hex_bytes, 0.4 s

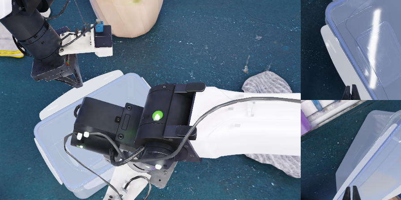R -24 607 239, -16 95 27, -87 -27 41, 0. L -139 611 398, 38 92 -12, 9 -17 -98, 0. Camera 731, 0 86 50, 100 0 0

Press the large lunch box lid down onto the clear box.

7F77F980B8097F4805FFF7F780A7FA7ED80C7CAFFF
